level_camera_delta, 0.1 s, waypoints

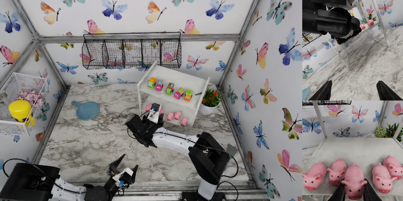R 41 701 481, 43 28 86, 90 -3 -44, 24. L -98 735 251, 53 2 84, 73 49 -47, 70. Camera 893, 0 77 63, 100 0 0

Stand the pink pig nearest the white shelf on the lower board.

R502504508503500502496 L500500500499500500501
